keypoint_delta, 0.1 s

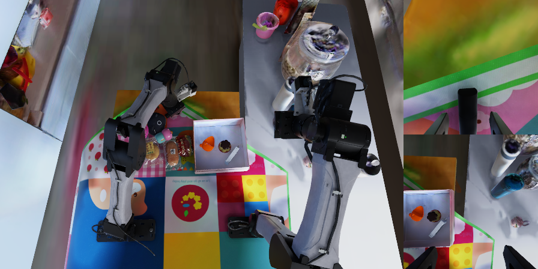R 245 586 244, -1 87 49, 100 0 3, 71. L -98 865 411, 12 99 7, 59 -1 -81, 44. Camera 889, 1 94 33, 100 -1 0

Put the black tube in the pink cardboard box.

R500500500500500500500500500 L500509501504500499499499507
